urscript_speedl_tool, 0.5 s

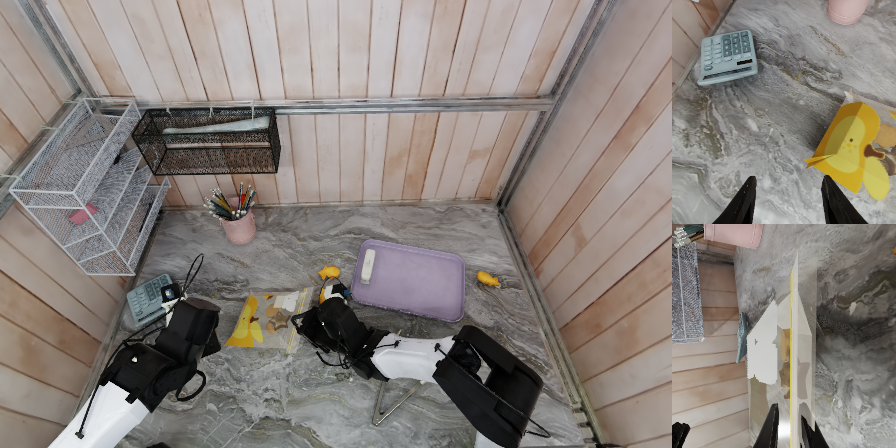R -106 801 365, -71 50 49, 50 85 -14, 15. L -307 713 305, -25 74 62, 92 0 38, 48. Camera 894, -1 77 64, 100 2 0

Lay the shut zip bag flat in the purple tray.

speedl(in_tool([0.089, 0.039, -0.072, -0.01, 0.01, 0.01]), a=5) # right
rq_move(226) # right
speedl(in_tool([0.000, 0.000, 0.000, 0.00, 0.00, 0.00]), a=5) # left
rq_move(124) # left
